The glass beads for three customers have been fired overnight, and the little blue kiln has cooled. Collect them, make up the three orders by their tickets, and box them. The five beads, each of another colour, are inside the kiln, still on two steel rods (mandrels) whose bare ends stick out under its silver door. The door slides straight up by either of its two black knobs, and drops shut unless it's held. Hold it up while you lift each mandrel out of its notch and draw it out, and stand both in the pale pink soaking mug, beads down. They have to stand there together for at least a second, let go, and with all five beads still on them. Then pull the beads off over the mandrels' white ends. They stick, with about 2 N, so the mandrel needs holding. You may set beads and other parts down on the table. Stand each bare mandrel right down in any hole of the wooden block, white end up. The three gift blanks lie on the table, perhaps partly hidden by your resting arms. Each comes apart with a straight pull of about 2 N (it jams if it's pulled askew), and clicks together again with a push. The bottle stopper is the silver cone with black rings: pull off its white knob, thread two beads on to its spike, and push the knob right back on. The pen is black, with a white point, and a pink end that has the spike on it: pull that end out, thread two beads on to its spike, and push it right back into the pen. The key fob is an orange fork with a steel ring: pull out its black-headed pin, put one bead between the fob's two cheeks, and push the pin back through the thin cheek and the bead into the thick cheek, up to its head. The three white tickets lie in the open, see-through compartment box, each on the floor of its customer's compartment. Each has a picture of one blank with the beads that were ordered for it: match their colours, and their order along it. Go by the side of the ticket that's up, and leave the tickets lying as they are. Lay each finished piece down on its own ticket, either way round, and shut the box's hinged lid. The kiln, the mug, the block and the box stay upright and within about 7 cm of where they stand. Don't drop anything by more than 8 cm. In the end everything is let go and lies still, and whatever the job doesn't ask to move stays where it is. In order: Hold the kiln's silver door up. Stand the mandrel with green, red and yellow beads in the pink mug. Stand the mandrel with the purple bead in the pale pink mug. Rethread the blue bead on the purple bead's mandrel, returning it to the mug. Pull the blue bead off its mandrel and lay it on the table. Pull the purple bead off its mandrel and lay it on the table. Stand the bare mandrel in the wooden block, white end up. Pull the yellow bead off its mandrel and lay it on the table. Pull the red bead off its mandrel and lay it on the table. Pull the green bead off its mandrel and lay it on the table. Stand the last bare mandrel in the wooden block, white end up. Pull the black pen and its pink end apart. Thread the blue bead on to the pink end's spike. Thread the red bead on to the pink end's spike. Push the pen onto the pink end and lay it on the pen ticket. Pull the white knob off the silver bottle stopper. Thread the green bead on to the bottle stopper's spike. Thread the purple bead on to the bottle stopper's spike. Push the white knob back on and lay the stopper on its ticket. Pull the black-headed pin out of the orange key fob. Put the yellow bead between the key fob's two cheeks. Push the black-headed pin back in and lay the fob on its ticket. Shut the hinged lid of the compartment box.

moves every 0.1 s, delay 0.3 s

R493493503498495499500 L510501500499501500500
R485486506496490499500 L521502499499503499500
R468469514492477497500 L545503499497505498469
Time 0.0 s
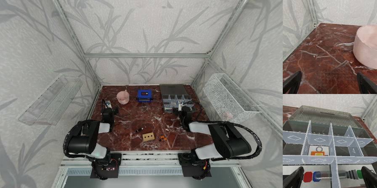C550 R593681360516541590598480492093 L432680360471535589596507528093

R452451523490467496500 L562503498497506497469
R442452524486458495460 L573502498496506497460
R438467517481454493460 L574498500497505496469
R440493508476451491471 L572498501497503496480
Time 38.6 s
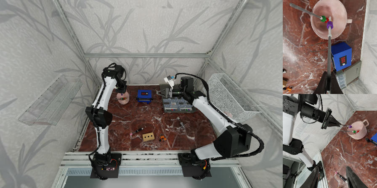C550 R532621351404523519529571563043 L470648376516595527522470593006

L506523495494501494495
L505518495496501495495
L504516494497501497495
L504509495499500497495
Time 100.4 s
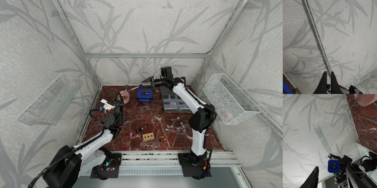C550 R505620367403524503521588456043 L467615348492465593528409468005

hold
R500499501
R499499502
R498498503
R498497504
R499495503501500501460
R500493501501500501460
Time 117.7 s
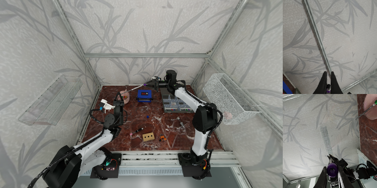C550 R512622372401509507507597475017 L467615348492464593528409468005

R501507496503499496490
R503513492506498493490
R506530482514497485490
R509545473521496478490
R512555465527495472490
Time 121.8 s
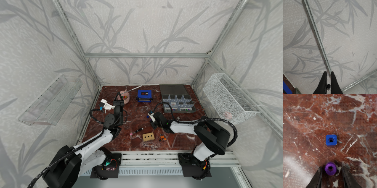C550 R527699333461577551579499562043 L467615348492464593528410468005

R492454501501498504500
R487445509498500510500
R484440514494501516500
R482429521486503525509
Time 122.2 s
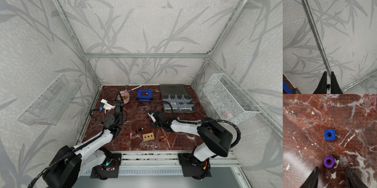C550 R529694331465582546578498562043 L467615348492464593528410468005

R482421525479505532509
R480415525474505537527
R478414520471504539522
R477419514468502539512
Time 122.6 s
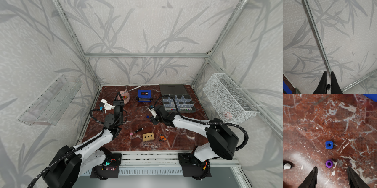C550 R528682338457581540581515557051 L467615348492464593528410468005

R478424510466502539500
R479422509465502540500
R479417509466502540500
R480412512467502541500
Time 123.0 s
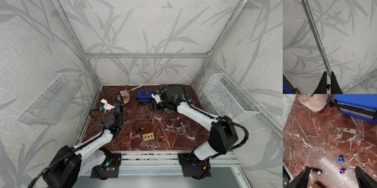C550 R524658350431569524572559536073 L467615348492464593528410468005

R481409513468502541500
R483408513468502541500
R484405515470502542500
R480413513476501538500
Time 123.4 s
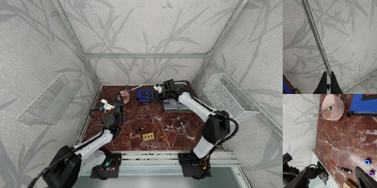C550 R520643357415550513552585509073 L467615348492464593528410468005

R477421510482500533500
R469444502491497524500
R462464494498496517500
R458477488502495511500
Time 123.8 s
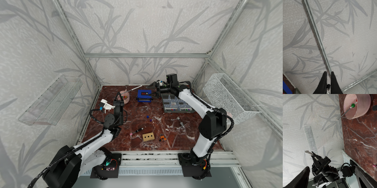C550 R515627364404524511521595476073 L467615348492464593528410468005

R460484488504496508500
R466482493506499506500
R471478497508500506500
R482473499508500506489
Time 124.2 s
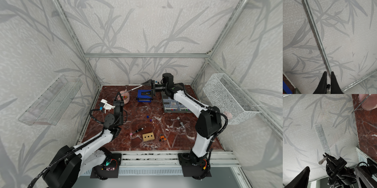C550 R502625362401515507512594469073 L467615348492464593528410468005

R490468500509500507489
R497465500510500507482
R498467499510499506488
R498468497510499506482 L500498500
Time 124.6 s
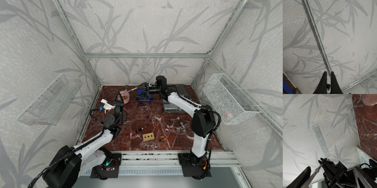C550 R495628361402516507513593467063 L467615348492465593528410468005

R498469496509498506488 L500497499
R498472496508498505482 L499497499
R498477495506498504487 L499498500
R500483496504498503465
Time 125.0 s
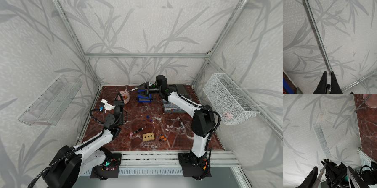C550 R495625362401514509510595470041 L467615348493465593529410468005

R501489496503498502471
R501493497501499501489
R501496496501499500495
R501496496501499500495
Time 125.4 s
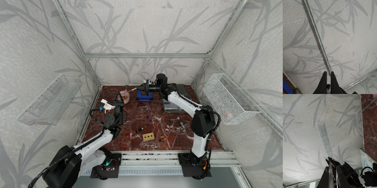C550 R494621362401510509508596474005 L467615348493465593528410468005

R501496496501499500495
R501496496
R501496497
R501497497
R501497497
R501498497
R501499498
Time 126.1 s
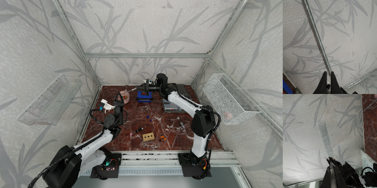C550 R494620362401510509508596474005 L467615348493464593528410468005

R500500498
hold
hold
L500501501499500501514
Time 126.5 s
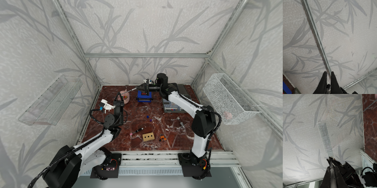C550 R494620362401510509508596475005 L468615347493464593528410467005

L500500501499500501513
L500500501499500501528
R500502504 L500502500499500501518
R500503507499504500495 L501505489498504503509
R500503507499504500495 L502507477497509504500
R513505515499504500495 L503510472496511505500
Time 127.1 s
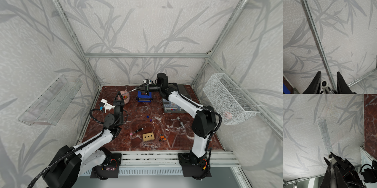C550 R494619359401509505508597476005 L468614347493464593527409467034

R526506523499503500495 L508518476494512507500
R531510517502502495495 L513524490492510508500
R534514509505502490495 L514528499491507508500
R524521479513500480495 L514526503492506507500
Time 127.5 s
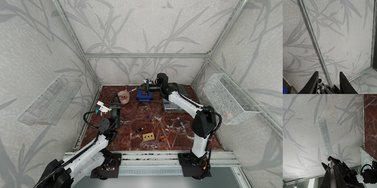C550 R496619361401509506508597476005 L464609339497461592524410462034

R514522452519498472495 L511522503494505505500
R510525435524498465495 L507521505494507507500
R510536431525499461495 L504523507493508510500
R513550436524501457495 L498531514488514518500
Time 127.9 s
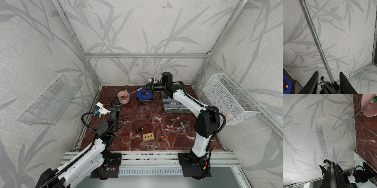C550 R505622360403522511520597485005 L466613338502465594526410466034

R516560443523503455495 L496539521483520524500
R519561448523505454495 L496547526478526530500
R521557449524506454495 L504548526475533532500
R523551451526507455495 L509547525474537533505
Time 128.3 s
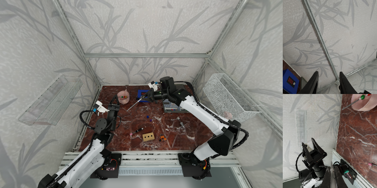C550 R504625334414548518551585514005 L460617342509473596536411471034

R525547454527508455495 L510548521474538533505
R527545456528509455495 L509549518475538532500
R529544459529510455495 L504548515476537532500
R529543473525511461495 L500549514476536532500
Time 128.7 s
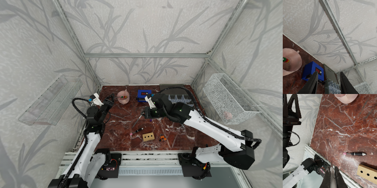C550 R505635311437571531577554534005 L453629354533505594556419485038

R527543487521513468495 L495552511476535532500
R523542505515513477495 L493555508475533531500
R520539512511512485495 L490557504474532530500
R516530513507509490495 L488557502473531530500
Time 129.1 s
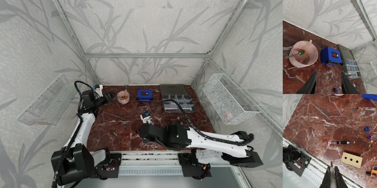C550 R507644292461578548588517545005 L450638365551540576575436483039

R510520510505507493495 L484556500472530531500
R505512509504506495495 L485554497472528530500
R505511508504505495495 L487553494472526529500
R505512507503505495495 L498548486477520520500
